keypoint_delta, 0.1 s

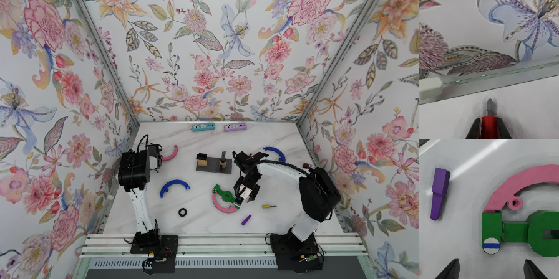R 163 830 319, -19 94 -28, -83 0 56, 58. L -439 880 533, -88 42 20, 22 0 98, 13. Camera 892, 0 77 63, 100 0 0

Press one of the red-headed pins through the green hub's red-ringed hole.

R500500500504500497496500502 L501486500497501488503501513
